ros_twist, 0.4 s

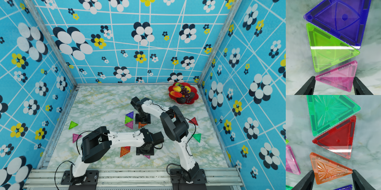R 328 -52 32, 0 1 -100, -1 -100 -1, 62. L 131 -63 17, -1 0 -100, -1 -100 0, 62. Camera -116 -49 898, 64 -1 -77, -1 -100 0

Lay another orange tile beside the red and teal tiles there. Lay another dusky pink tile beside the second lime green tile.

right_twist: {linear: {x: 0.000, y: -0.001, z: 0.000}, angular: {x: 0.00, y: -0.01, z: 0.00}}
right_gripper: {position: 0.050}
left_twist: {linear: {x: 0.000, y: 0.000, z: 0.000}, angular: {x: 0.00, y: 0.00, z: 0.00}}
left_gripper: {position: 0.050}
